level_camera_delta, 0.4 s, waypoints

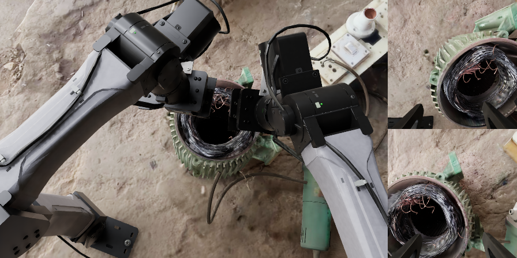R 109 616 227, -14 93 34, 98 17 -5, 76. L -17 615 245, 19 98 10, 96 -17 -21, 75. Camera 815, 0 95 30, 100 0 0

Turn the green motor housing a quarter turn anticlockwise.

R500551499500498500499 L498551496500498500499
